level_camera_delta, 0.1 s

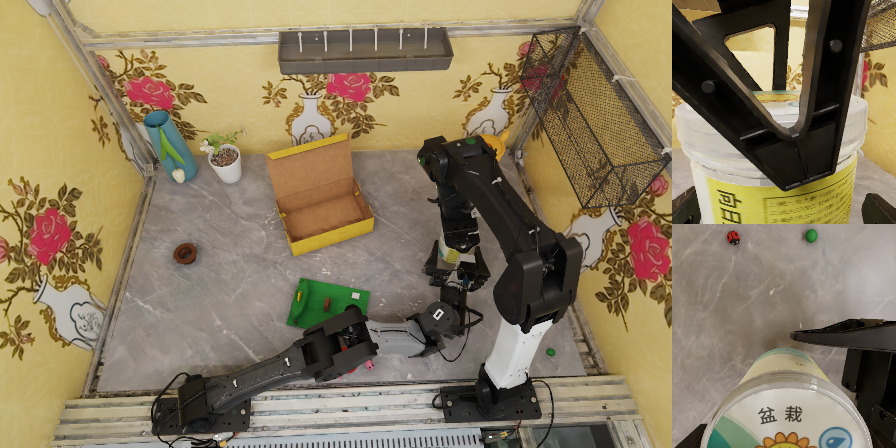R 261 725 452, 31 95 -1, -2 0 -100, 80. L 264 781 441, 17 -25 95, 99 3 -17, 87. Camera 919, -1 84 55, 100 2 0

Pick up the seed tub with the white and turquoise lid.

R501500494497500500493 L500498499500500499497
